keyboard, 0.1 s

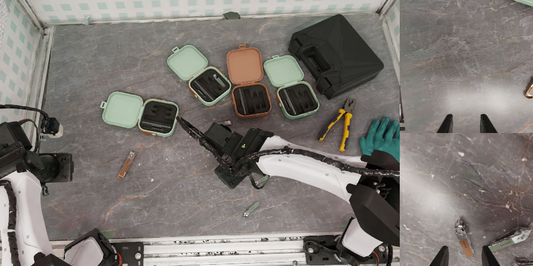R 70 841 223, -8 99 9, 72 -1 70, 33. L -354 778 224, -1 94 33, 100 0 2, 28. Camera 880, -2 93 37, 100 2 0

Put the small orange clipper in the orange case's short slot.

R> f3 q2 L> x1
